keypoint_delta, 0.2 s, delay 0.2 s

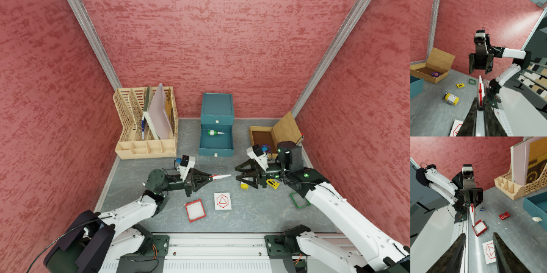R 132 538 253, -96 26 3, 13 36 92, 45. L 21 553 240, 99 -12 7, 2 -37 -93, 13. Camera 799, 1 78 63, 100 -1 0

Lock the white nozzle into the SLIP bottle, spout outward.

R481509502505488482489477477 L501502496498501512499488490
